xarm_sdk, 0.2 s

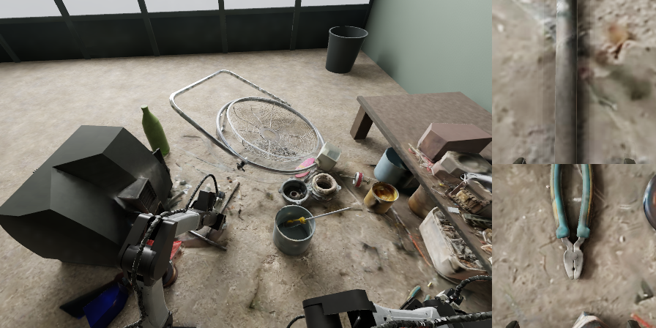R 57 -503 118, 26 -35 -90, -79 -61 0, 65. L 422 114 14, 47 -20 -86, -40 -92 0, 57. Camera -64 -39 884, 68 3 -73, 3 -100 -2
right.set_servo_cartesian([56.6, -503.0, 118.2, 179.8, -25.8, -52.3])
right.set_gripper_position(593)
left.set_servo_cartesian([422.0, 114.2, 14.1, -179.8, -30.7, -23.7])
left.set_gripper_position(520)

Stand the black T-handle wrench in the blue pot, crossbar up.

right.set_servo_cartesian([56.5, -503.0, 118.3, 179.8, -25.8, -52.3])
right.set_gripper_position(597)
left.set_servo_cartesian([424.1, 116.5, 7.3, -179.4, -30.8, -24.3])
left.set_gripper_position(514)
